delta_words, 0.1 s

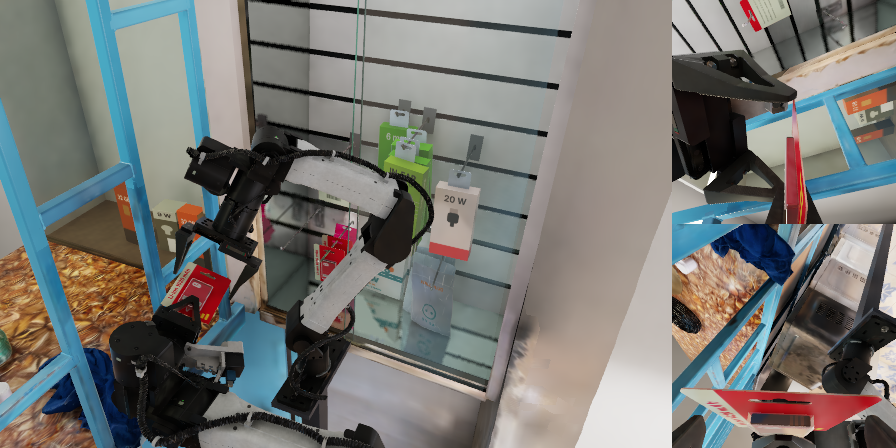R -214 541 697, -44 82 -37, 89 42 -14, 93. L -227 553 648, 18 -3 98, -39 92 9, 7. Camera 847, 0 53 85, 100 0 0

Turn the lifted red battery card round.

R right 0 tipaway 0 open 1 L right 5 up 8 near 1 tipaway 1 ccw 1 tipleft 2 close 7
